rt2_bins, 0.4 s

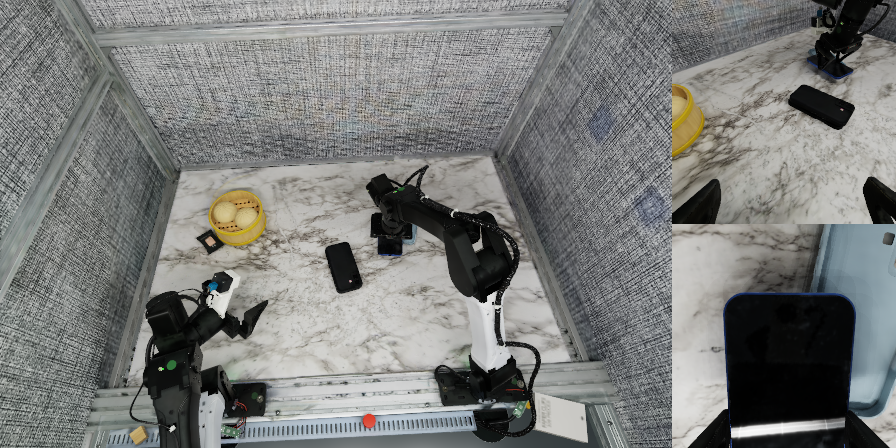R 421 -142 37, 25 -7 -97, -14 -99 4, 71. L 199 224 180, 71 -60 -37, -64 -77 0, 94. Camera -117 21 921, 55 -1 -83, -5 -100 -3

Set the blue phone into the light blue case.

0 134 110 123 127 127 116 93 128 128 128 128 128 128 0
